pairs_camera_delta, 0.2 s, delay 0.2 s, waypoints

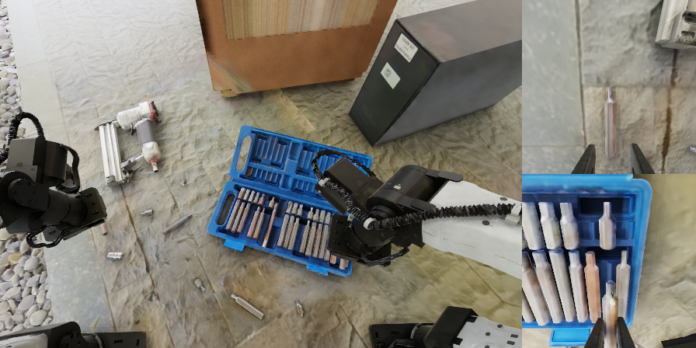R 170 155 498, 1 52 86, 96 24 -16, 10. L -364 99 542, -13 29 95, 87 -42 25, 29. Camera 566, 1 -49 -87

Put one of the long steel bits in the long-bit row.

R: position x=-4 y=-7 z=-2 rotation rx=+0.8 ry=-0.4 rz=+1.4 grip=-10 | L: position x=+0 y=+0 z=+0 rotation rx=-0.3 ry=+0.6 rz=+0.2 grip=-1
